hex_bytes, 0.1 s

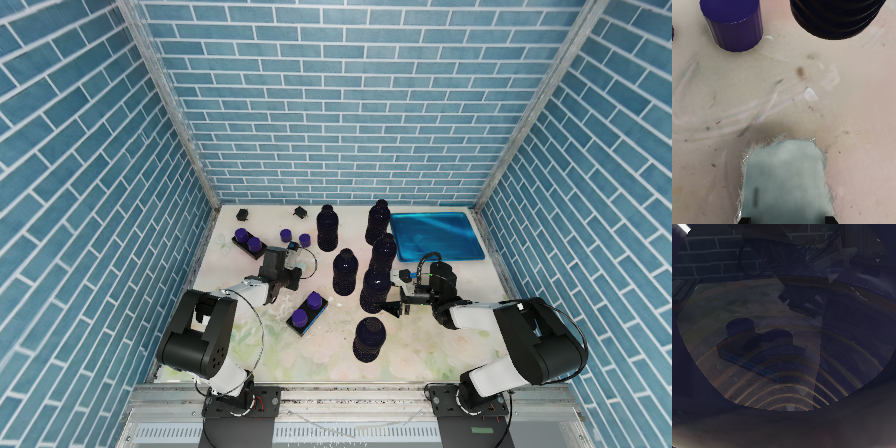R 140 751 372, -98 17 13, 13 1 99, 74. L -126 830 486, 27 73 63, 93 -4 -36, 34. Camera 882, 1 76 65, 100 -2 0

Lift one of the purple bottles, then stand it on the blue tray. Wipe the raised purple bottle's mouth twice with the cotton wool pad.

800800800800800800A417627F58747FE7E57F7FFF
